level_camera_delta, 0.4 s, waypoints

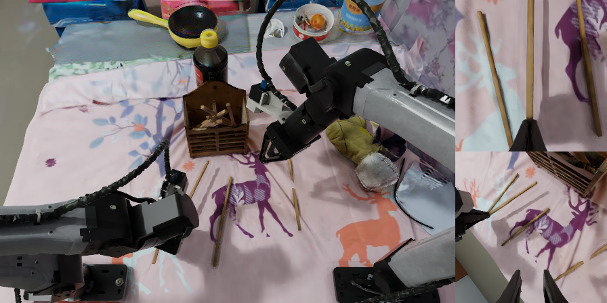R 74 564 303, -49 87 -10, 66 44 60, 25. L -119 682 199, 19 92 33, 93 -7 -37, 6. Camera 733, -1 87 49, 100 1 0

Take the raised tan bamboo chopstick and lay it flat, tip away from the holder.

R488530464557446486501 L527466526485564493494
